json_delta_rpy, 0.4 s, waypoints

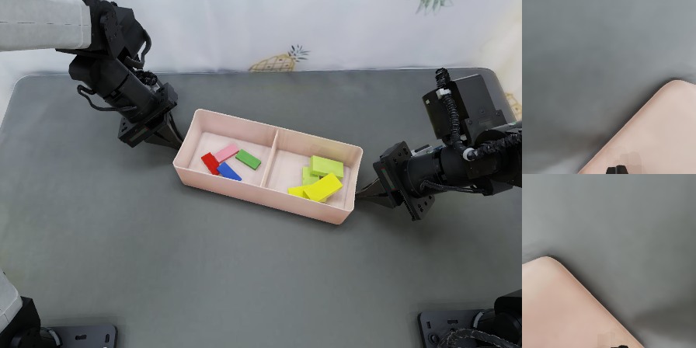R 214 -158 30, 11 58 -81, -76 -47 -44, 0. L 313 137 30, -25 -55 -80, 34 -82 46, 0. Camera -4 25 549, 44 -4 -89, -4 -100 2

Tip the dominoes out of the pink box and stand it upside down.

{"right": {"position": {"x": 2.5, "y": 0.7, "z": 2.0}, "rotation": {"roll": 0.2, "pitch": -0.3, "yaw": 0.1}}, "left": {"position": {"x": -0.2, "y": 0.0, "z": -0.1}}}
